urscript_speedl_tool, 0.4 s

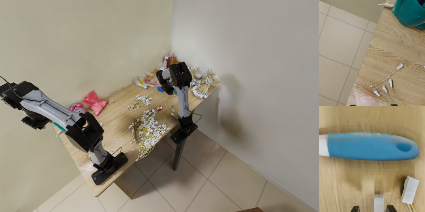R 96 803 869, 37 88 30, 61 2 -80, 27. L -529 534 362, -33 94 14, 39 0 92, 33. Camera 829, 0 75 66, 100 0 0

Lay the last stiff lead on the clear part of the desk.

speedl(in_tool([0.000, 0.001, 0.000, 0.01, 0.00, 0.00]), a=5) # right
rq_move(177) # right
speedl(in_tool([0.000, 0.000, 0.000, 0.00, 0.00, 0.00]), a=5) # left
rq_move(164) # left
